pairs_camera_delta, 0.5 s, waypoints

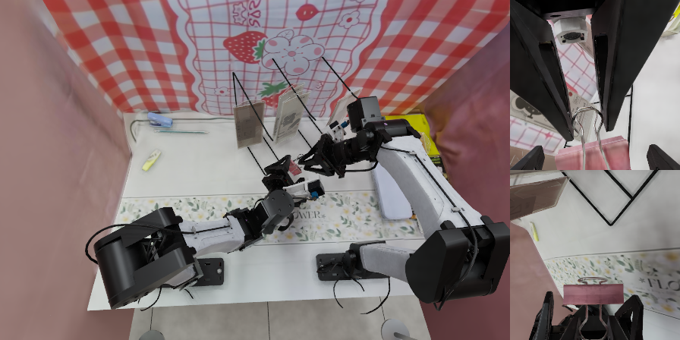R 133 -16 690, -68 22 70, 66 60 46, 23. L 106 0 709, 46 -68 57, 51 73 45, 82. Camera 799, 1 -39 -92

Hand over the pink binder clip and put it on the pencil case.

R: position x=+0 y=+0 z=+0 rotation rx=+0.1 ry=-0.1 rz=+0.0 grip=-6 | L: position x=-16 y=+19 z=-16 rotation rx=-0.9 ry=+0.0 rz=-0.7 grip=+1
